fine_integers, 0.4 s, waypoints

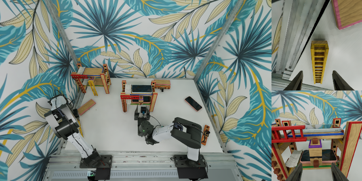R 306 9 188, 100 -1 4, -1 -100 -3, 53. L 255 506 62, -14 -5 -99, 45 -89 -2, 53. Camera -114 65 896, 62 -2 -78, -1 -100 2
30569,860,18803,-21755,435,-22555,5272,25514,50592,6213,30288,7243,-2298,5315

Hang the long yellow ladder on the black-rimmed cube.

30569,850,18801,-21769,460,-22563,5290,25799,50626,3864,30348,7258,-1878,5398
